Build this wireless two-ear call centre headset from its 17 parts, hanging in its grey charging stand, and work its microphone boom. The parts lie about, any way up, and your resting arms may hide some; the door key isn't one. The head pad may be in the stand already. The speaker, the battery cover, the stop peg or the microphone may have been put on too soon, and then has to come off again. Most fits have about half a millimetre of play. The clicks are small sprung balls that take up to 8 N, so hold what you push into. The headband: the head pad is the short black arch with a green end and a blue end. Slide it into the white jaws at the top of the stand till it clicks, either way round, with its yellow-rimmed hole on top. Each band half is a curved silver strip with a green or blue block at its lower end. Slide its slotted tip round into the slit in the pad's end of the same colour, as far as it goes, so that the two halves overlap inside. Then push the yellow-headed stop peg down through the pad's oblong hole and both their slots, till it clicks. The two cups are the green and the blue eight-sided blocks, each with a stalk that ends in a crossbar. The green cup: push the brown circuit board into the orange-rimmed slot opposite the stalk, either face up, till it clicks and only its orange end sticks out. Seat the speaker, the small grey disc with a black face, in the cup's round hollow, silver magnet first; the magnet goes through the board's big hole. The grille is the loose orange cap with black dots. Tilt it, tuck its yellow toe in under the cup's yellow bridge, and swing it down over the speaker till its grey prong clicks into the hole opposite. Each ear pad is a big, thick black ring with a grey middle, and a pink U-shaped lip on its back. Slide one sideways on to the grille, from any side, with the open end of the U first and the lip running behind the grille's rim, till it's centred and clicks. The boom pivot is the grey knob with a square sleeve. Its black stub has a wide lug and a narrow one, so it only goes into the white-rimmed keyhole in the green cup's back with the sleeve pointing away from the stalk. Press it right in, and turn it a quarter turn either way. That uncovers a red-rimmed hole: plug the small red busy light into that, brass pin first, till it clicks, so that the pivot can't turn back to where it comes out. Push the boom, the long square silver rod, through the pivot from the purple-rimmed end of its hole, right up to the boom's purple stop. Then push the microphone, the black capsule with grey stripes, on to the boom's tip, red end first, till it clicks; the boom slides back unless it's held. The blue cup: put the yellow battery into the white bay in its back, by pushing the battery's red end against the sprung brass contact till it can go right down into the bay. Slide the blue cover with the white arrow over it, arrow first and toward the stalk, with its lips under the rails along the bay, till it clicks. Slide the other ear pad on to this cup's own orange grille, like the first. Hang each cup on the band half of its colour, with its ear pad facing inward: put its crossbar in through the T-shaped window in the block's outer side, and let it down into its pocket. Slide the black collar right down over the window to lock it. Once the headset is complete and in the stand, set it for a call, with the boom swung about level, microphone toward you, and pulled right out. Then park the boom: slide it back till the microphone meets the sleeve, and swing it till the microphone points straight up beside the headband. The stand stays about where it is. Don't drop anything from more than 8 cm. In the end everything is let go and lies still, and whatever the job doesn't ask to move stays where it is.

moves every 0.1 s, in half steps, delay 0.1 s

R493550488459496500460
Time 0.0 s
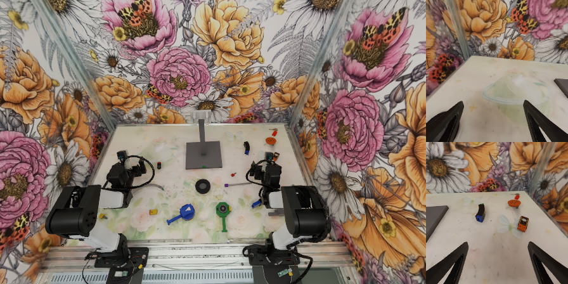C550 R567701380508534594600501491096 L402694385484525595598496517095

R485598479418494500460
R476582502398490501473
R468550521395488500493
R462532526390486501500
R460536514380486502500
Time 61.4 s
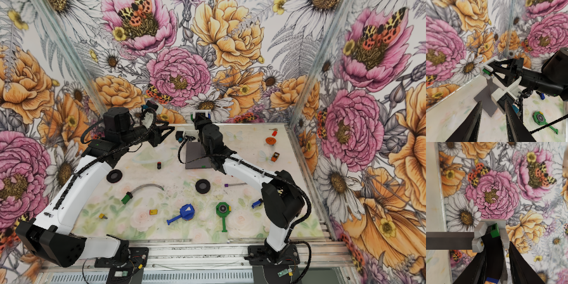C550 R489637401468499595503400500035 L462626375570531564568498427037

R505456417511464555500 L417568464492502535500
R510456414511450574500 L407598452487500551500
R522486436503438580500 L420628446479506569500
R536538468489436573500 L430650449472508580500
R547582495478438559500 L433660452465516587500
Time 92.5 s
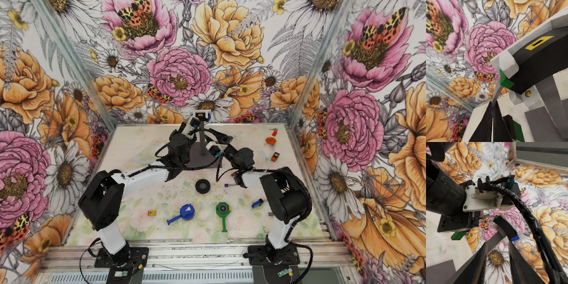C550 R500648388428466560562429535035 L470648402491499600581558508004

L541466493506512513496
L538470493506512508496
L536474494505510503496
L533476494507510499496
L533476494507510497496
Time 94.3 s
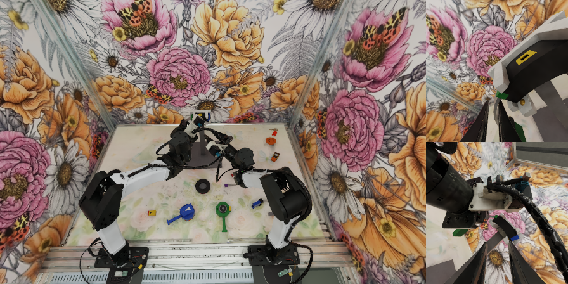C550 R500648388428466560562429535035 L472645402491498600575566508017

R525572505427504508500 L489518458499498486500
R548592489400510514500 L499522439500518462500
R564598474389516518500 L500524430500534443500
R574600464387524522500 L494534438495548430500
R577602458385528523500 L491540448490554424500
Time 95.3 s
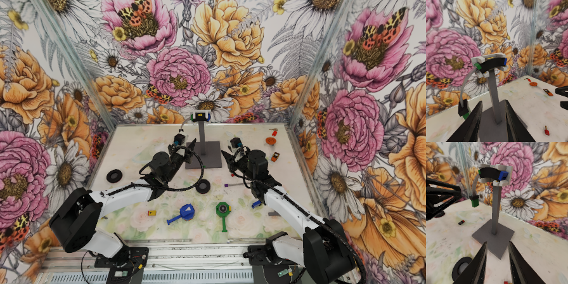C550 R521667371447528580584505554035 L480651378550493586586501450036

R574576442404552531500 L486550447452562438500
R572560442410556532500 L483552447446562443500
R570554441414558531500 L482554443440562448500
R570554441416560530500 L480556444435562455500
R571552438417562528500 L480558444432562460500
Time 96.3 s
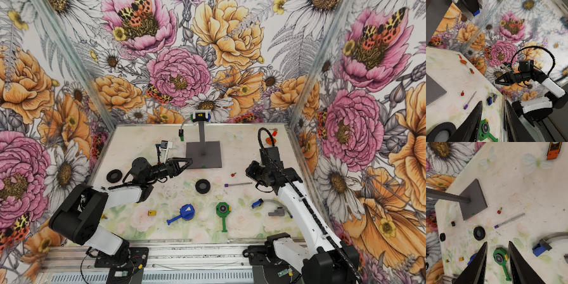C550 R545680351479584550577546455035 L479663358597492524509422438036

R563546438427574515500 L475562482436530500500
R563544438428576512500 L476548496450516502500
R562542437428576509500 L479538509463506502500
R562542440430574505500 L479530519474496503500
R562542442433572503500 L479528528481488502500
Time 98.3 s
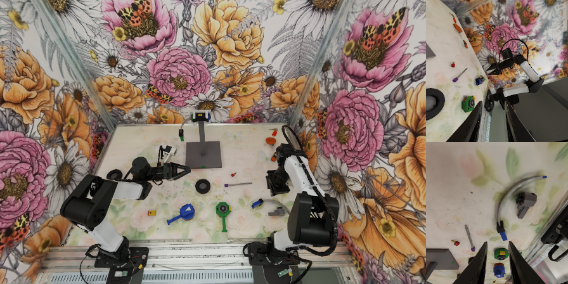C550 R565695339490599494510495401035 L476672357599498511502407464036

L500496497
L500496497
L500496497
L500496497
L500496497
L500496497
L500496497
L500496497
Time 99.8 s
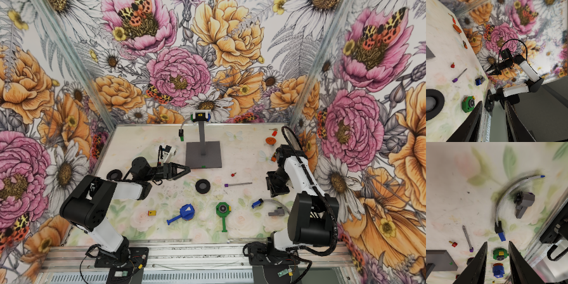C550 R565698339490599494510495401035 L476672357599497511502407464036

R502552534516502497500
R500552528513502497500
R498558517507504499500
R500544516507504499500
R499534518507504499500
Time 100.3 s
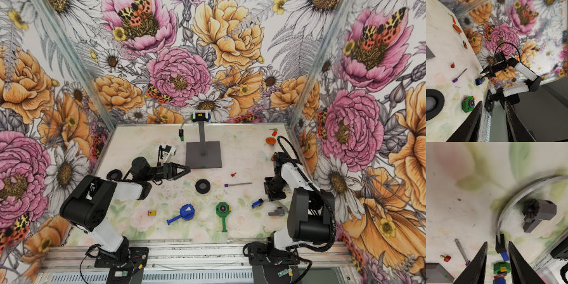C550 R565710339491599495510496401035 L476672357599497511502407464036

R497528515507502499500
R496528511
R496524508503502500500
R497516513
R498514510
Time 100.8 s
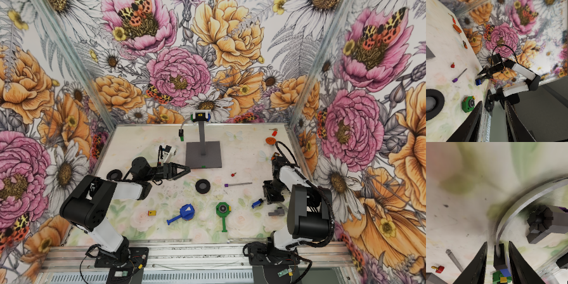C550 R565715338491599495510496401035 L476672357599497511502407464036

R497514505502502499500
R496516501500502500500
R497514503500502500500
R495510504
R496506508
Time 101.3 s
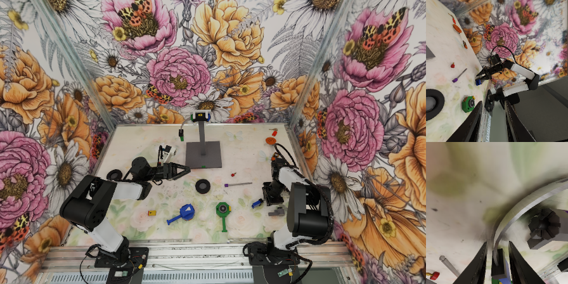C550 R564717337490599493509494401035 L476672357599497511502407464037

R498504510
R498502510
R496502508
R496502508
R496502508
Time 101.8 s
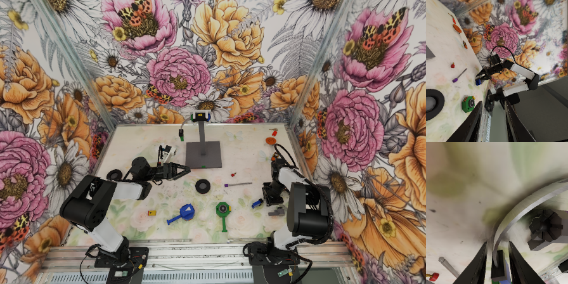C550 R564717338491599494509495401035 L476672357599497511502407464037

R497502505
hold
hold
hold
R500500500498500501465
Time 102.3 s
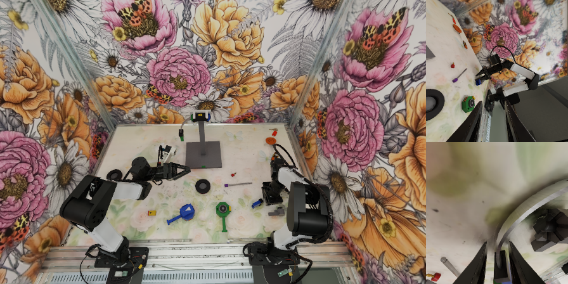C550 R564718338491599495509496400035 L476672357599497511502407464037

R500500500498500501465
R500498500498500501487
hold
hold
hold
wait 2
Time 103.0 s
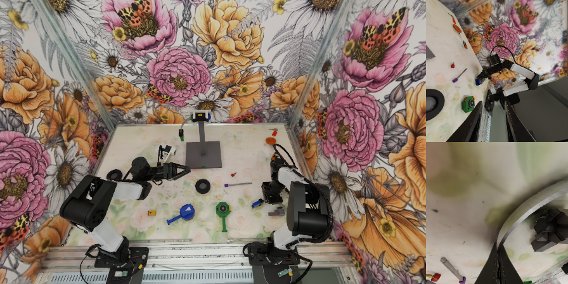C550 R564718338491599494509495400005 L476672357599497511502407464037

hold
hold
hold
R492472496500494503496
R487444493499488508496
R470418511524472517496
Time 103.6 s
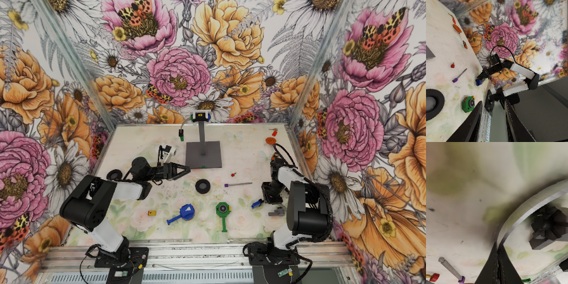C550 R563716338489599492510493401005 L476672357599497511502407464037

R454402529549458522496
R436406529568444527496
R425418528577434528496
R415434522578428527496
R412440525580426525496
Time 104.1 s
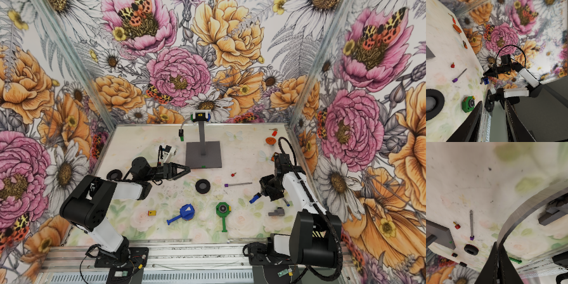C550 R555700339473594521536530412005 L476672357599497511502407464037

R410438532586426523496
R408434536591426524496
R405430538596426523496
R402426538600428522496
R399422538604428521496
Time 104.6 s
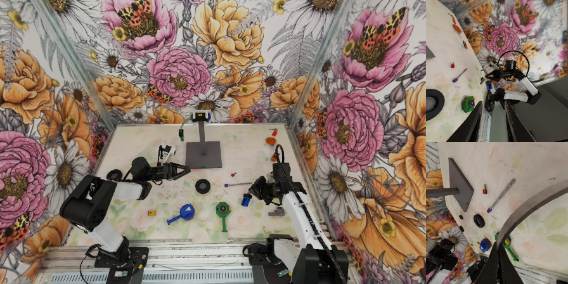C550 R541694341447573542557568454005 L476672357599497511502407464037

R398416536609428520496
R396410533614430521496
R393406530620430521496
R391406521623430521496
R390404514624432523496
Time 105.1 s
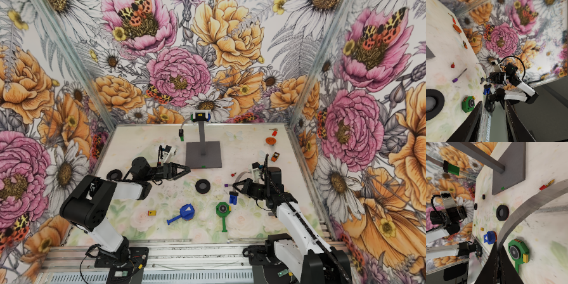C550 R523690344421543543554582517005 L476672357599497511502407464037

R390410504624434526496
R391414493625434527496
R390432488618436528496
R388446483611436529496
R397456483599444528496
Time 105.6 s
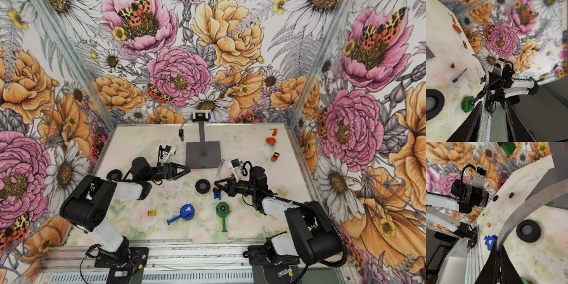C550 R503692347404518522528568568005 L476672357599497511502407464037

R407452490591452529496
R430442500577466528496
R446450500560474523496
R471456495544484519496
R485460491533490515496
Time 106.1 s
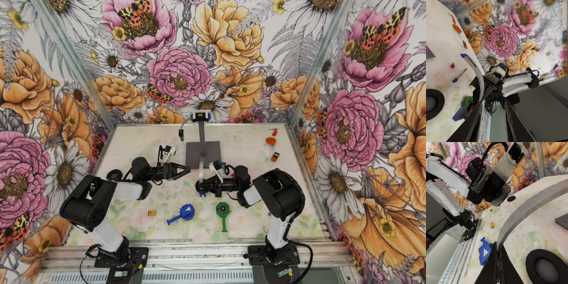C550 R488693349400506503506548587005 L476672357599497511502407464037

R495464491527494511496
R497466493524494511496
R497468493523496510496
R497468493522496511496
R496470495520496509496
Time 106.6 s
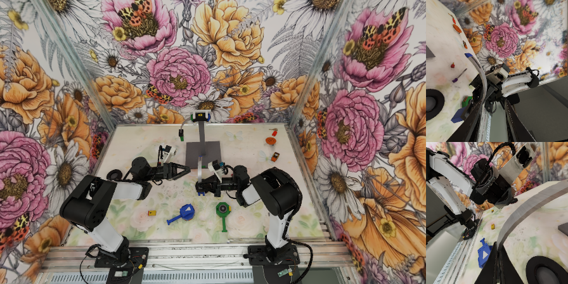C550 R488691348400504501503544590005 L476672357599497511502407464037

R499476496516498507496
R499482498511500504496
R499488498505500503496
R500492500
R500494500
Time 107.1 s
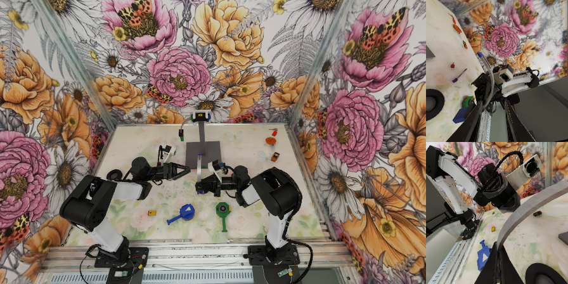C550 R487689348400501500500537593005 L476672357599497511502407464037

hold
hold
hold
L519498511503500497500
L532496518506500495500
L539496525507500492500
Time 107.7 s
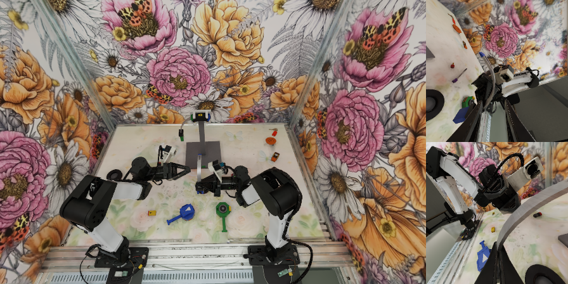C550 R487688348400500500500537593005 L477671356599496510501407462037

L539498525503498495500
L533496522
L529494517
L525498518
L518504519
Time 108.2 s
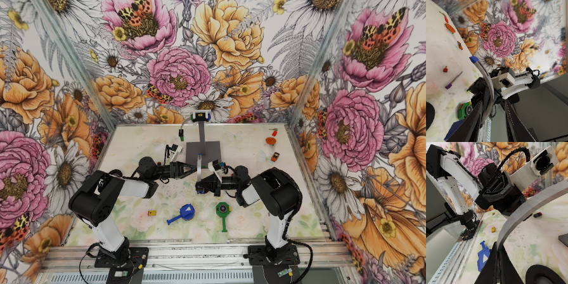C550 R487688348400500500500537593005 L484670357599494509498408460037

L517506517498498501500
L520506515
L524506514
L520510512498500501500
L513514516
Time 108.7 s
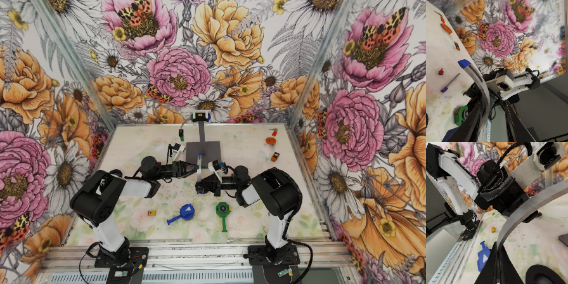C550 R487688348400500500500537593005 L487669357599493507497409460037

L507514518
L505510516
L505508516
L505508516
L506508513
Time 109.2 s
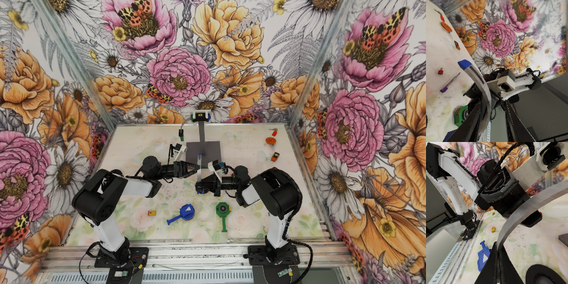C550 R487688348400500500500538593005 L487670358600493507497408460037

L503506507
L501504504
hold
L501502502498500501462
L500502500498500501462
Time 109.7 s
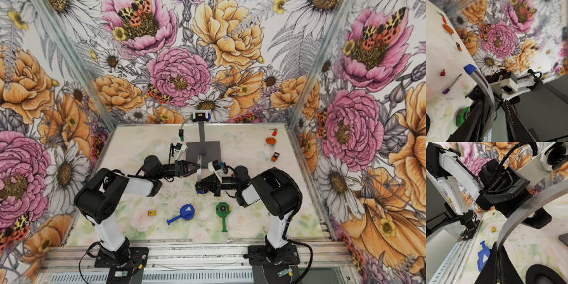C550 R487688348400500500500538593005 L487671359599494508498408460015

L500502500498500501484
L502500499498500501495
L502500499498500501495
L500500500498500501495
hold
hold
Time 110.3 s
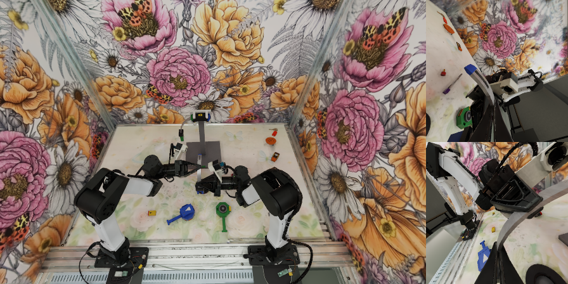C550 R487688348400501500500538592005 L487671359599494509498408460004

hold
hold
R506502508500504500496
R510506515499508498496
R509504514499508498516
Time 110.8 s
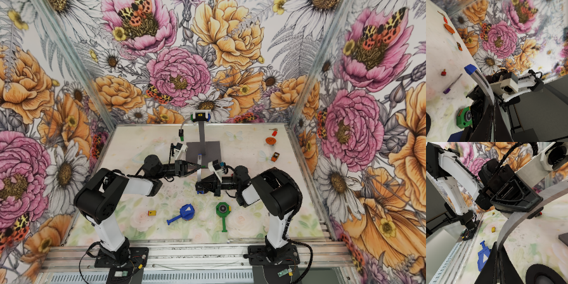C550 R487688348400501500500538592005 L488671359599495509498408461004

R508504509499506498516
R505504506499504498513
R504506505 L500492497505500496495
R527508496492498499500 L499490496506500495495
R550506488486492499500 L499490496506500495495
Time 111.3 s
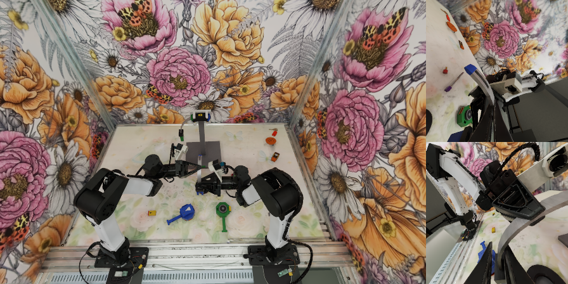C550 R488688348400500500501538593020 L488672359600496509499407462005

R577490510477498500500 L496490508509492495495
R590470532470504504500 L495492519510486497495
R585448557465510508500 L488492536516460497495
R575438570462512510500 L482490548524438498495
R567428582462512510500 L496482542534418504495
